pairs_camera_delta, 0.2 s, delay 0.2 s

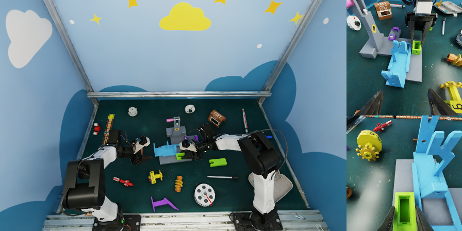R 51 215 945, -84 43 34, -15 -77 62, 29. L -126 183 888, 81 10 58, 31 76 -57, 65. Camera 906, 2 -63 -78

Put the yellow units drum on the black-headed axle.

R: position x=-2 y=+2 z=-1 grip=+12 | L: position x=+0 y=+0 z=+0 grip=+1
